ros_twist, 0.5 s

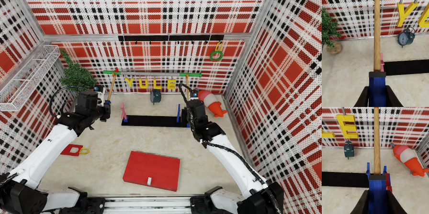R 370 -209 281, 88 0 -48, 0 -100 1, 24. L 387 207 284, 81 -8 -58, -11 -99 -1, 24. Camera -124 -61 882, 65 -1 -76, -1 -100 0

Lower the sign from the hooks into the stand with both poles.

right_twist: {linear: {x: -0.083, y: 0.006, z: -0.066}, angular: {x: 0.00, y: 0.13, z: -0.01}}
right_gripper: {position: 0.000}
left_twist: {linear: {x: -0.076, y: 0.006, z: -0.067}, angular: {x: 0.00, y: 0.13, z: 0.00}}
left_gripper: {position: 0.000}
